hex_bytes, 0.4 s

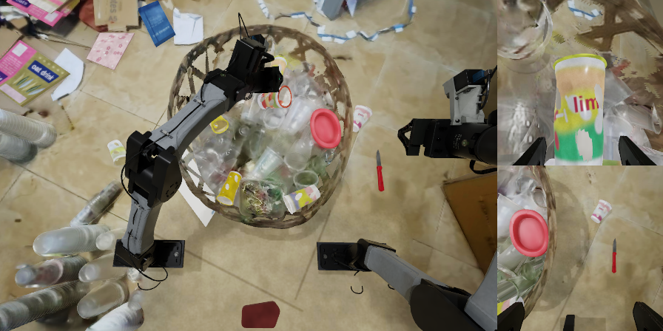R 362 459 186, 0 88 48, 100 0 -1, 92. L 65 636 440, 54 67 51, 84 -47 -27, 64. Camera 964, -1 97 25, 100 1 0

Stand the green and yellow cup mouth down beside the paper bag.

8008008008008008000008037FE8908008008004F7
